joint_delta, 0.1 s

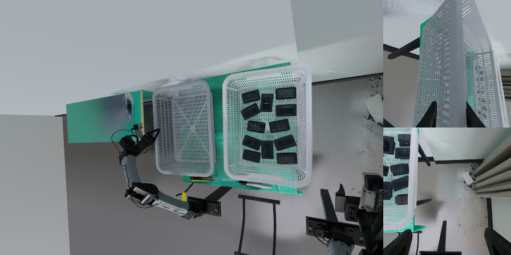R joints -12 77 99 -85 -7 -11, 273 -350 308, 48 2 -88, 2 -100 -1, 92. L joints 43 133 110 -59 62 16, 444 524 120, 66 -60 -46, 3 -59 80, 32. Camera 469 -217 1038, -1 49 -87, -3 -87 -49

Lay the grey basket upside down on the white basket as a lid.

L494484491505487491501
